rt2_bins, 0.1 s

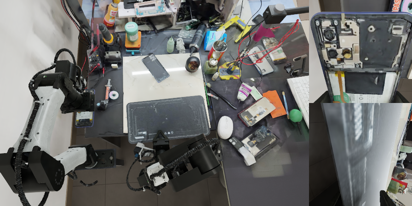R 81 -73 15, 84 0 -54, 54 1 84, 47. L 196 230 131, -1 -1 -100, 0 -100 1, 75. Camera -44 -47 864, 32 -1 -95, -6 -100 -1

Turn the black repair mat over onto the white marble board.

0 128 128 128 128 129 128 128 128 128 128 128 128 128 102
